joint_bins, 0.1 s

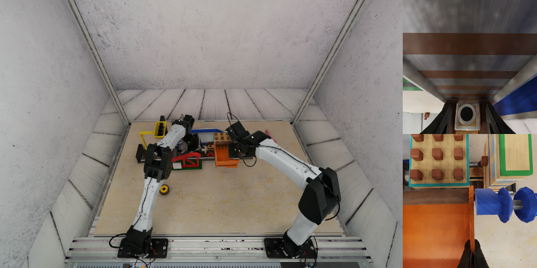R joints 35 100 88 -54 15 28, 368 -108 179, 48 1 -88, 4 -100 1, 4. L joints -17 147 131 -63 29 -113, 488 66 39, 2 -52 -86, 100 4 0, 42. Camera -125 54 880, 66 1 -75, 0 -100 -1

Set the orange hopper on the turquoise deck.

128 128 128 128 128 128 0 128 128 128 128 128 128 119
